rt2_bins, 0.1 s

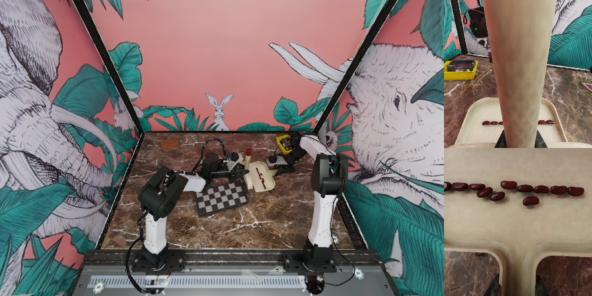R 390 -229 77, -17 53 -83, 97 23 -6, 25. L 347 -62 167, 18 -97 -13, -98 -19 7, 20. Camera -119 53 874, 65 0 -76, 0 -100 0

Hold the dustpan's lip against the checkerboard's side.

0 136 121 126 127 128 125 255 133 129 125 127 128 126 255
